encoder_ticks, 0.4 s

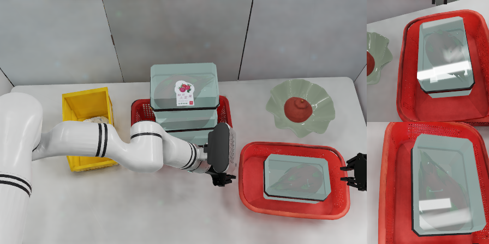R joints 8 75 -79 -69 -101 -85 76, 317 -409 142, 26 33 -91, 97 -12 23, 19. L joints -76 -93 157 86 111 32 -171, 324 -114 153, 16 -57 -81, -97 6 -23, 20. Camera -3 3 967, 50 0 -87, 0 -100 -1
2143,2905,1151,1267,900,1077,2915,19,1181,991,3831,3026,3309,2413,100,20

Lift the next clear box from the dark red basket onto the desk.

2245,2865,1155,1221,934,1007,3034,27,1276,1265,3797,3205,3132,2394,255,27
